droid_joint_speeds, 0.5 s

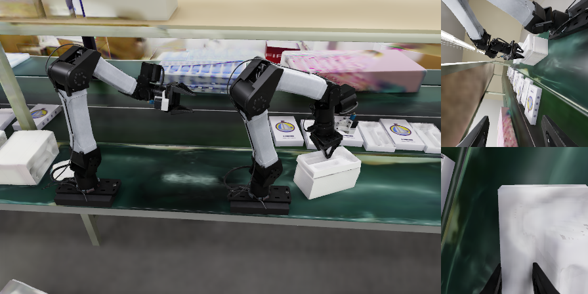R joints -60 72 51 -55 2 7, 117 -496 99, 8 -22 -97, -92 -38 1, 34. L joints -29 96 52 20 78 102, 240 -40 205, -30 -95 -9, -18 15 -97, 59. Camera -703 -198 710, 80 5 -59, 6 -100 0

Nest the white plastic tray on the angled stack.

[0.00, 0.02, -0.08, 0.09, 0.00, 0.00, 0.69, 0.00, 0.00, 0.00, 0.00, 0.00, 0.00, 0.37]
